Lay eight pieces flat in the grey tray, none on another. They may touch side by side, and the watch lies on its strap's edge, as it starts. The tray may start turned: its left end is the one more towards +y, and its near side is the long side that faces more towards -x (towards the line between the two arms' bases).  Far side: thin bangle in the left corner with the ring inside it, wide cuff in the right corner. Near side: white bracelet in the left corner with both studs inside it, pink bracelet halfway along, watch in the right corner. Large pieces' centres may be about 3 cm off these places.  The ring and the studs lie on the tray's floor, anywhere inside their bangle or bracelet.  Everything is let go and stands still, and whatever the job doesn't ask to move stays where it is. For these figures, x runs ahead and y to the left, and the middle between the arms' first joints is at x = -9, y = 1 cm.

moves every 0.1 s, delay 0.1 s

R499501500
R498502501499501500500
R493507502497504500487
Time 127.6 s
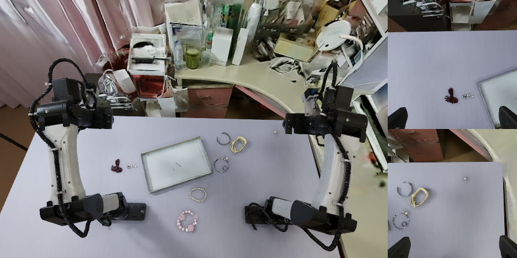C562 R596661346501587549600500498094 L417665350499588547600503497094

R489512504494507500487
R485522506491511500480
R485530506489515500487
R485540506488518500481
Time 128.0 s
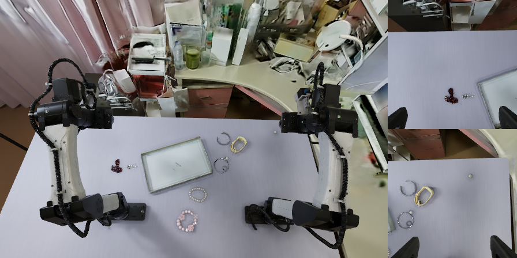C562 R591665347501590544600501496072 L417665350499588547600503497094

R486544507489520500487
R487550509490521500480
R487554511491520500487
R486559512492520500491
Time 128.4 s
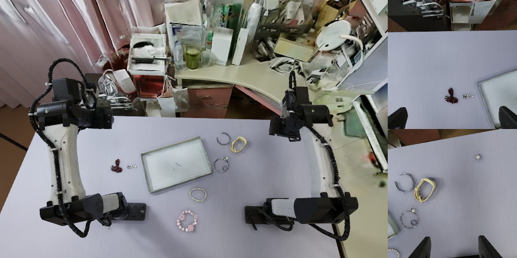C562 R584680348504596529598501482047 L417665350499588547600503497094

R485561513493520500500
R483560514494519501500
R483558514494519501500
R482553514494519502500
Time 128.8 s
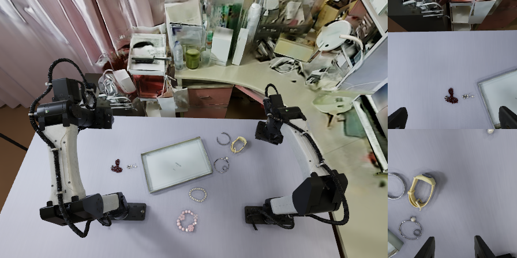C562 R577701350506599516594500466042 L417665350499588547600503497094

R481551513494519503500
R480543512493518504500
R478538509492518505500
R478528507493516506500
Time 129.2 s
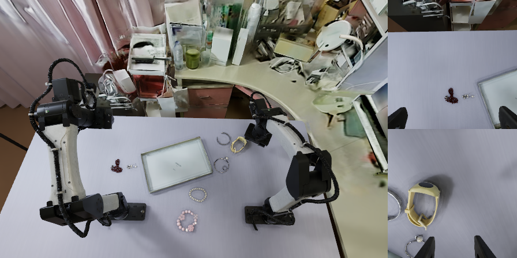C562 R572717354506600507587498451042 L417665350499588547600503497094

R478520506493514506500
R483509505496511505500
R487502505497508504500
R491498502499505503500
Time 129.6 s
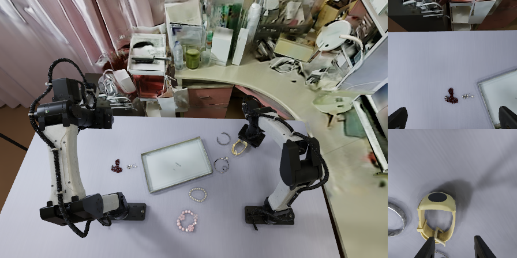C562 R567725356503600500581498441042 L417665350499588547600503497094

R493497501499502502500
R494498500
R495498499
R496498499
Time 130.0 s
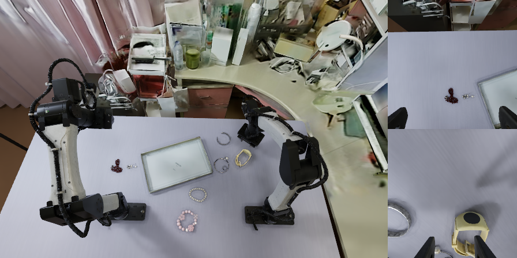C562 R566724356502600501579499439042 L417665350499588547600503497094

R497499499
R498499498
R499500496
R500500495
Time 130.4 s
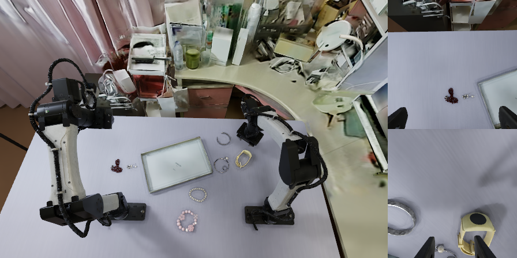C562 R565724357500600502579501438042 L417665350499588547600503497094

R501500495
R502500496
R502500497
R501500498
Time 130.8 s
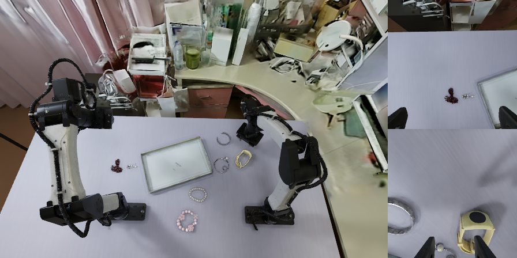C562 R565724357500600500579500439042 L417665350499588547600503497094

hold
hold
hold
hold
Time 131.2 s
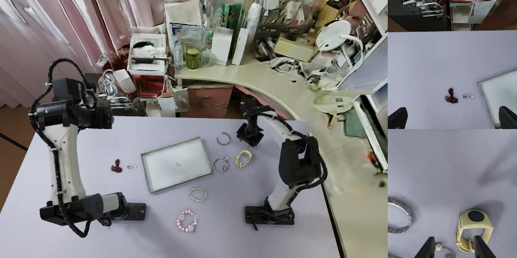C562 R565724356501600499579499439042 L417665350499588547600503497094

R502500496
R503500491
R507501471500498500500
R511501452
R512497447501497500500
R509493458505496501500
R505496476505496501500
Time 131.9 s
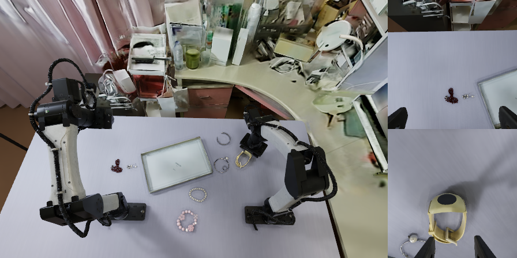C562 R568725342502600495579496439042 L417665350499588547600503497094

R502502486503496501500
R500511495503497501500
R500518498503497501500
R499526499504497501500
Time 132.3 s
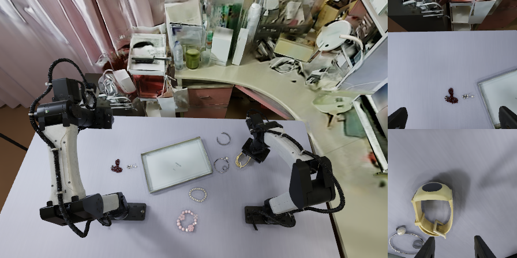C562 R570725337502600496580496440042 L417665350499588547600503497094

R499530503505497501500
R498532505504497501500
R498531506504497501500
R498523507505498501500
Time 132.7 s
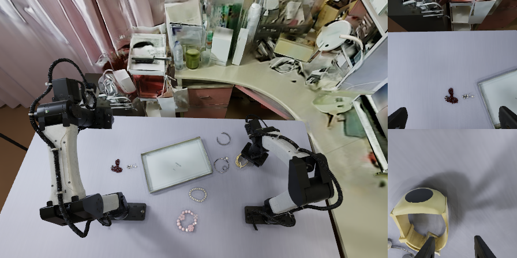C562 R570733335502600495580495440042 L417665350499588547600503497094

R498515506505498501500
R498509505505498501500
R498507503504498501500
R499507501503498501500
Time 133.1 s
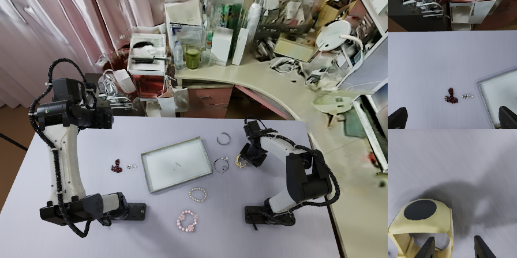C562 R569736337501600497580497440042 L417665350499588547600503497094

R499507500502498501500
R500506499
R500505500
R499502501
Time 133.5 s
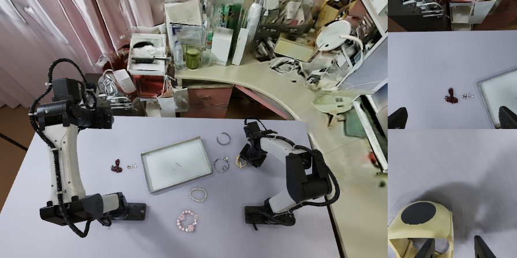C562 R569738336501600498580498441042 L417665350499588547600503497094

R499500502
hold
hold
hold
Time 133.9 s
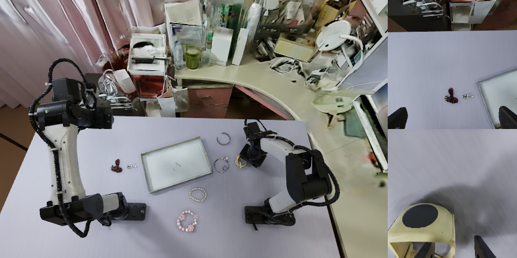C562 R569738337501600499581499441042 L417665350499588547600503497094

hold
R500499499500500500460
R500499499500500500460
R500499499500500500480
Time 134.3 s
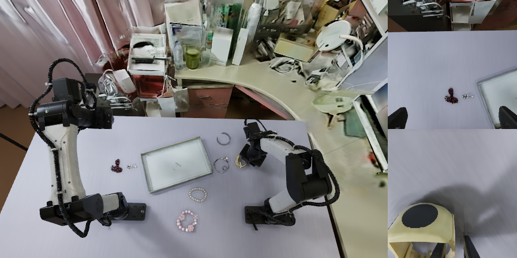C562 R569738337501600499581499442011 L417665350499588547600503497094

hold
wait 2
R501492500
R501485500
R500466500
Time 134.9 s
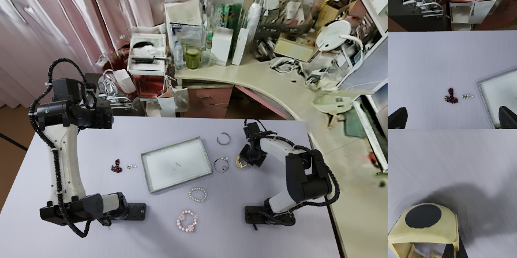C562 R569738337500600499581499442003 L417665350499588547600503497094

R500449501
R500448502
R501457499
R503477491496500499498
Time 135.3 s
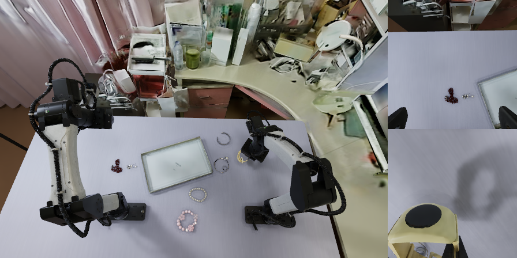C562 R569726339499600503581502442003 L417665350499588547600503497094

R503488491495500499498
R502492494497500499498
R501491498
R500491501
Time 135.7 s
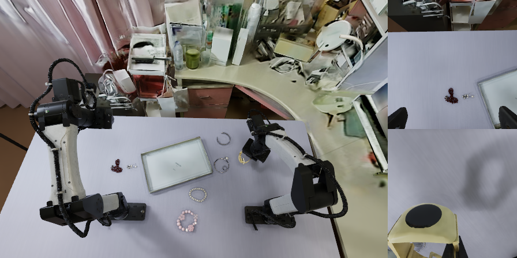C562 R569724337500600499581499442003 L417665350499588547600503497094

R500491501
R500492502
R500495501
R500497500
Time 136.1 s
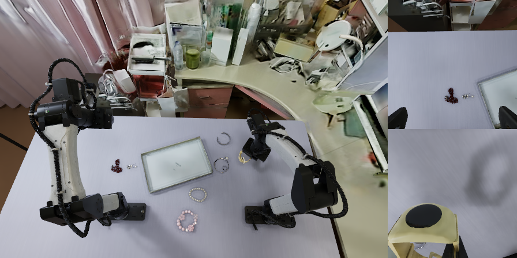C562 R569722337500600499581499442002 L417665350499588547600503497094

hold
hold
hold
hold
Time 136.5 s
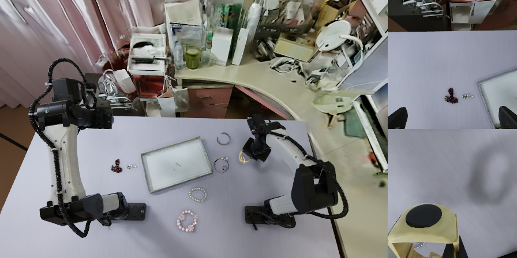C562 R569721337501600499581499442002 L417665350499588547600503497094

R497500501500498500498
R494499501500495500498
R479499501500483500498
R467500500500472500498
R452502500499459500498
R446506499498452499498
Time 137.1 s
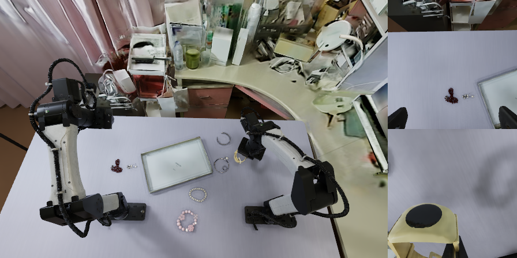C562 R561719337499600502591501458002 L417665350499588547600503497094

R442509500497447498498
R441510499497445497498
R438509500498444497498
R436509500498443497498
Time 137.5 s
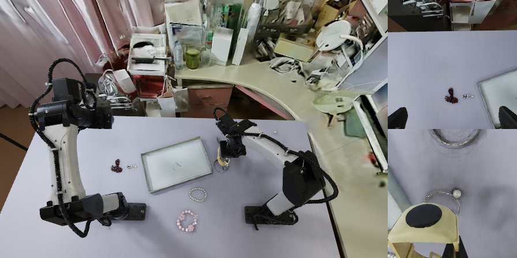C562 R540719337499600502599501512002 L417665350499588547600503497094

R435510500498443497498
R436512500498443496498
R449513499498451496498
R462514498497458495498
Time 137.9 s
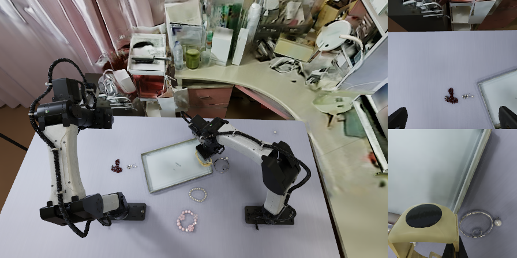C562 R517718338497600503576500565002 L417665350499588547600503497094

R483516498497472495498
R494518499497483495498
R502526498497491495498
R502533499497495496498
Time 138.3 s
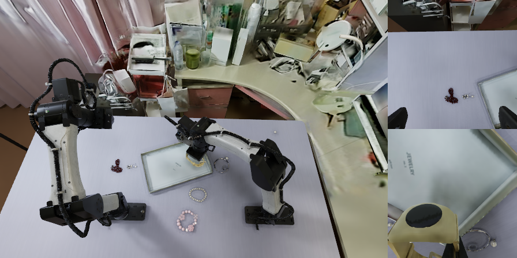C562 R509718338497600503555499583002 L417665350499588547600503497094

R505542499497497496498
R507551499498498496498
R509552500498499497498
R508549503
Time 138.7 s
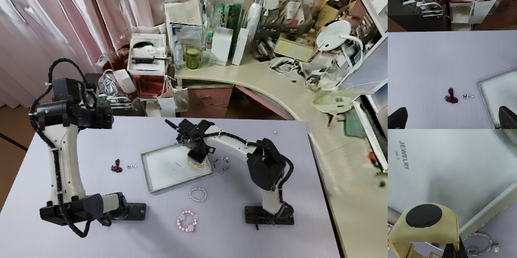C562 R511725336500600500552500585002 L417665350499588547600503497094

R504538506
R501531506
R501526507
R503524505
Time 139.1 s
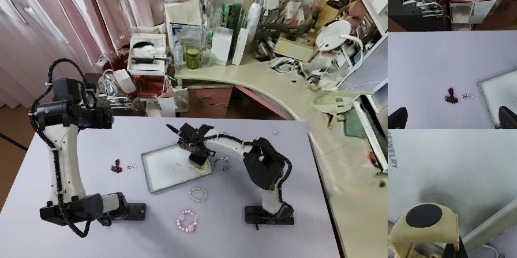C562 R511730336500600500551500586003 L417665350499588547600503497094

R505524504
R505523503
R506523503
R505520502
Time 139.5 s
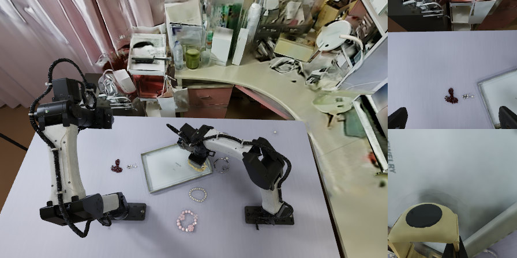C562 R511732337499600501551500586003 L417665350499588547600503497094

R502511502
R499503502
R499499501
hold
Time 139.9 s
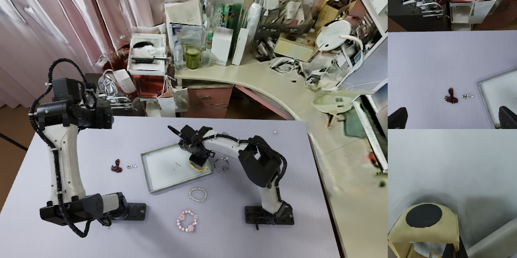C562 R512736337501600500552500585003 L417665350499588547600503497094

hold
hold
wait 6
R500499500500500500524
R500499500500500500524
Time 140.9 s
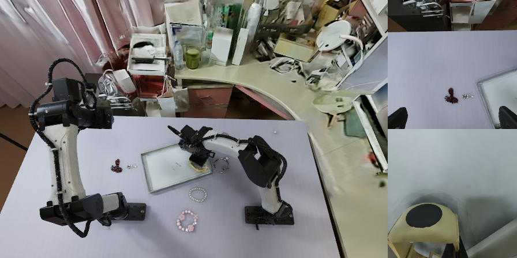C562 R512736337501600500552500585005 L417665350499588547600503497094

R500498500500500500517
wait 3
R500494500
R500489500
R501475500
R500461501
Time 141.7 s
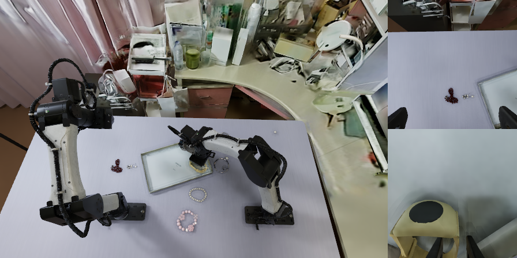C562 R512736337501600499552500585025 L417665350499588547600503497094

R508458512501503501500
R517460522502505502500
R538473539501509501500
R551483552500512500500
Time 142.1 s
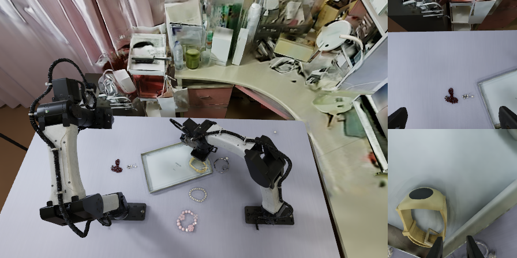C562 R516728341501600500555500583025 L417665350499588547600503497094

R553491556500512500500
R549496554501510500500
R531503535500505500500
R518509520498501499500
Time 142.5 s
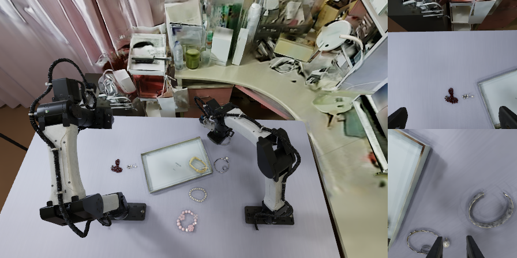C562 R534724360499600502569499572025 L417665350499588547600503497094

R505509507497499498500
R498506504
R497503503
R497502502
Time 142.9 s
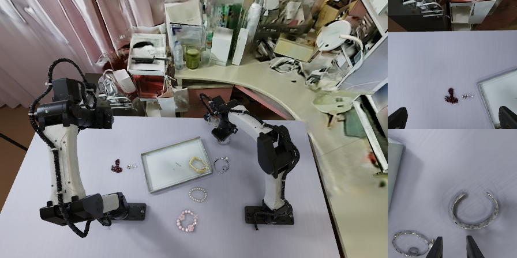C562 R537726363500600501570500572025 L417665350499588547600503497094

R497503501
R497503501
R499503501
R500502499
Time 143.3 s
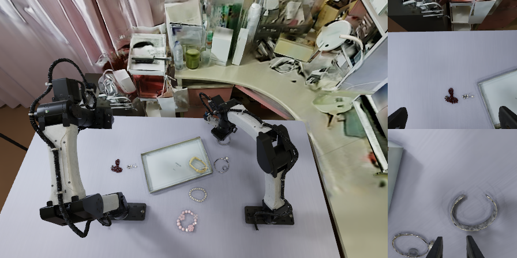C562 R537726363500600500569500572025 L417665350499588547600503497094

hold
hold
hold
hold
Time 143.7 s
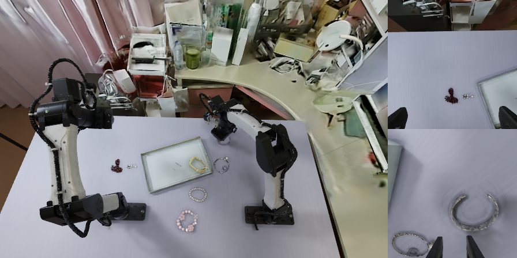C562 R537726363501600499569500572025 L417665350499588547600503497094

R499505500
R498509499500499500500
R498519498500498500500
R497527498
R497532498
R497533500
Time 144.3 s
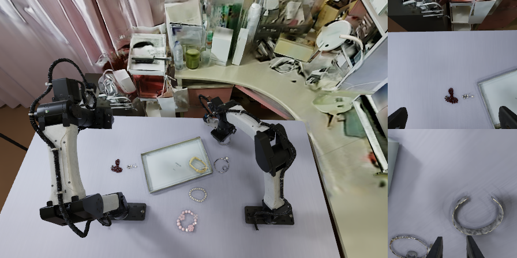C562 R537730362501600498569501573025 L417665350499588547600503497094

R497526503503499502500
R497518504504499502500
R497512504503499502500
R497509503503500502500
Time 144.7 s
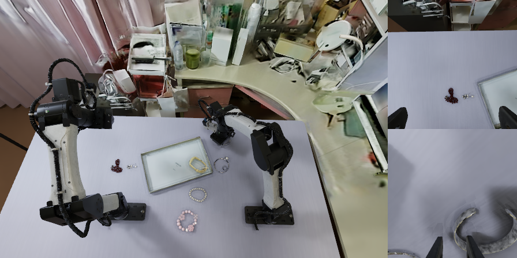C562 R537736362502600497568501573025 L417665350499588547600503497094

R498508502
R498508501
R499507500
R499507500
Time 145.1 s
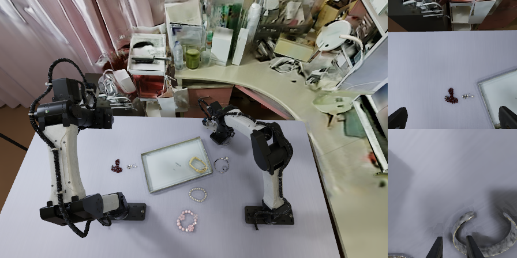C562 R536736362501600499568500573025 L417665350499588547600503497094

R499506500
R498503501
R498501501
hold
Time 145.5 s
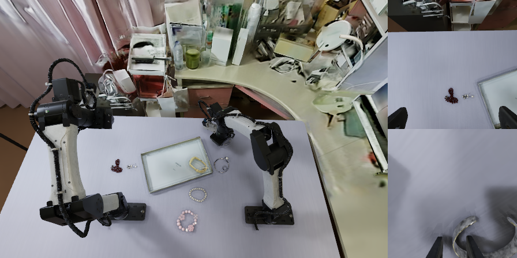C562 R536738362500600500568500573025 L417665350499588547600503497094

hold
hold
hold
hold
R501500499500500500474
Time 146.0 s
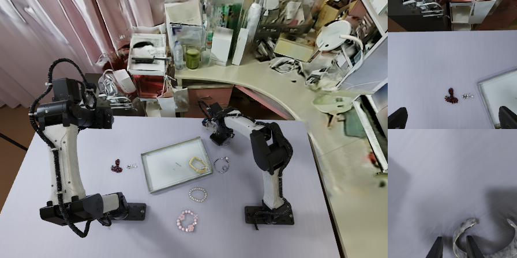C562 R536738363500600500568500574025 L417665350499588547600503497094

R501500499500500500474
R501499500500500500491
R501499500500500500495
R500499500500500500495
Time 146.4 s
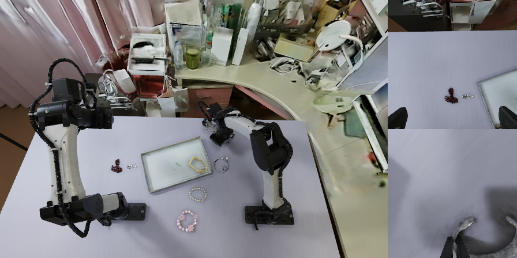C562 R536738362500600500568500574005 L417665350499588547600503497094

R500499500500500500495
R500493500
R500486500
R500468500
R500451500
R500446501
R500448501
